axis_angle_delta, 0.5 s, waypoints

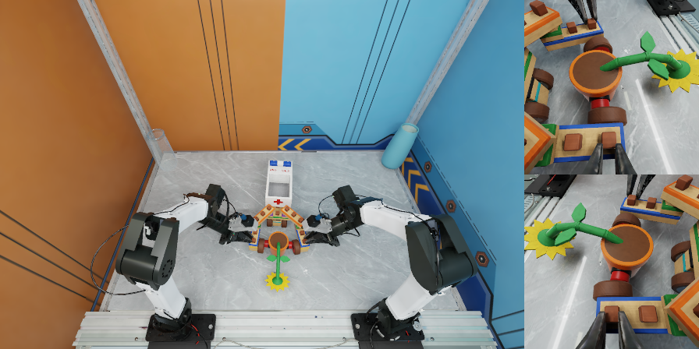R 244 -92 85, -13 79 -60, 99 17 0, 13. L 249 108 85, -16 -77 -62, -98 20 0, 12. Camera -135 58 871, 65 1 -76, 0 -100 -1

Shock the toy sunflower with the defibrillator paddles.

right position: 0.1 1.7 0.6; rotation: 0.12 -0.02 -0.99 12.3; gripper: 0.0
left position: -0.4 -1.5 0.6; rotation: -0.20 0.00 0.98 8.9; gripper: 0.0
